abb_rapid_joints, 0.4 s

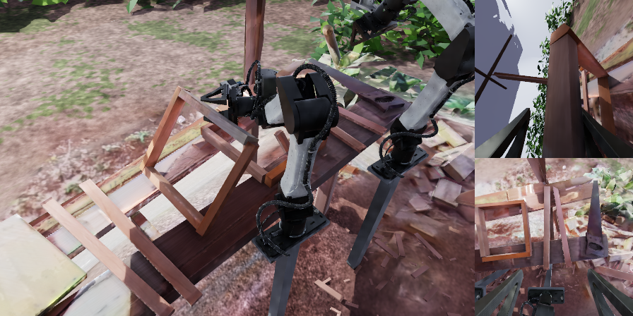R joints -12 77 97 -84 -6 -12, 273 -273 312, 46 1 -89, 2 -100 0, 94. L joints -22 88 37 40 -78 73, 357 264 217, 56 83 -4, 6 -9 -99, 70. Camera -363 667 814, 59 -42 -69, -58 -82 0
T_ROB_R: MoveAbsJ [-12.5,76.6,97.2,-83.6,-5.8,-12.1], vmax, fine, tool0;
T_ROB_R: g_MoveTo 94.0;
T_ROB_L: MoveAbsJ [-22.1,88.0,36.7,40.2,-77.5,73.4], vmax, fine, tool0;
T_ROB_L: g_MoveTo 69.9;

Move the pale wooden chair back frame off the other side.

T_ROB_L: MoveAbsJ [-27.1,92.7,50.9,-9.2,-73.4,26.7], vmax, fine, tool0;
T_ROB_L: g_MoveTo 69.7;
